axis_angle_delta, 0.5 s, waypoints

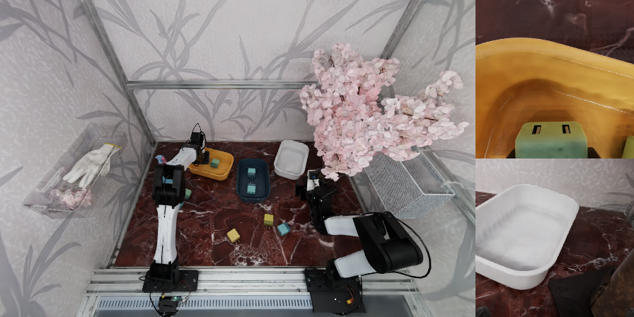R 378 -278 118, 95 -11 -28, -6 -98 20, 93. L 579 251 32, 50 -1 -87, -1 -100 0, 42. Camera -113 56 879, 64 0 -77, 0 -100 0

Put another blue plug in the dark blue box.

right position: 0.0 0.0 0.0
left position: 0.0 0.0 0.5; rotation: 0.81 0.55 0.21 0.3; gripper: 5.7
